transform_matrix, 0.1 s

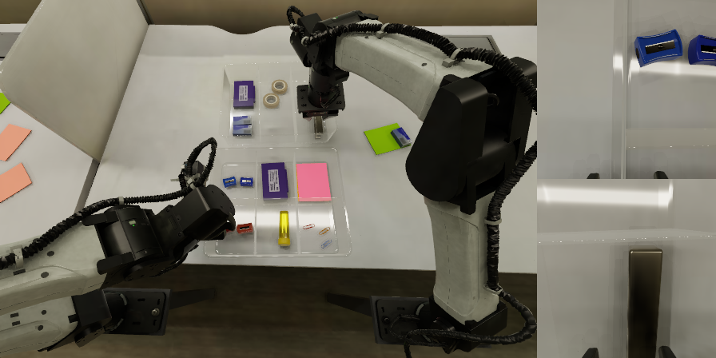R 454 -109 54, 17 -7 -98, 5 -100 8, 34. L 197 129 43, 50 -9 -86, 5 -99 13, 30. Camera 58 -4 544, 40 2 -91, 3 -100 -1
right matrix: 0.984 0.045 0.172 0.454 0.057 -0.996 -0.067 -0.109 0.168 0.075 -0.983 0.054; gripper: 0.034
left matrix: 0.865 0.049 0.499 0.197 0.108 -0.990 -0.089 0.129 0.489 0.131 -0.862 0.043; gripper: 0.030

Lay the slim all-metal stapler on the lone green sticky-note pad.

right matrix: 0.981 0.039 0.188 0.460 0.048 -0.998 -0.045 -0.114 0.186 0.053 -0.981 0.026; gripper: 0.033
left matrix: 0.866 0.049 0.498 0.197 0.107 -0.990 -0.088 0.130 0.489 0.130 -0.863 0.043
